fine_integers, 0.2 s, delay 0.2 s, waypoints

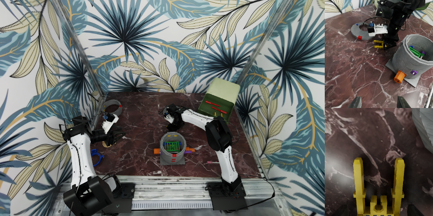R 379 -39 21, 11 9 -99, 65 -76 0, 66. L 239 266 253, 45 -74 -50, -78 -60 19, 40. Camera -99 68 890, 61 -2 -79, -1 -100 2
37946,-3922,2068,-28972,-10623,-2134,6620,23867,26575,25334,21213,-8976,10832,3965

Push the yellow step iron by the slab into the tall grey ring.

37862,-3986,1688,-29015,-10608,-2042,6726,23889,26600,25326,21238,-9079,10872,3976
